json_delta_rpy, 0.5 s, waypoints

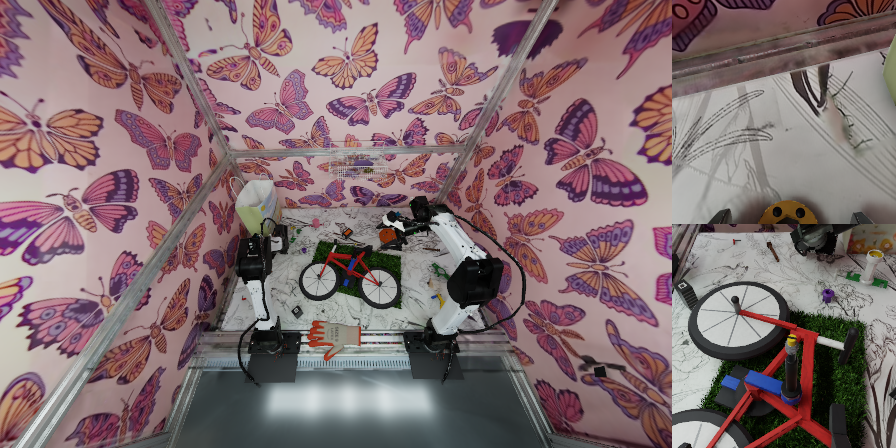R 331 -124 260, -1 88 -48, 100 1 1, 93. L 424 454 16, 22 76 -61, 96 -28 0, 54. Camera -116 49 883, 64 1 -77, 0 -100 -2

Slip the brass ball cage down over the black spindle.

{"right": {"position": {"x": 0.1, "y": 0.0, "z": 0.0}, "rotation": {"roll": 0.1, "pitch": -0.1, "yaw": 0.0}}, "left": {"position": {"x": 0.1, "y": 0.0, "z": -1.4}, "rotation": {"roll": 0.0, "pitch": 0.1, "yaw": 0.0}, "grip": 0.00}}
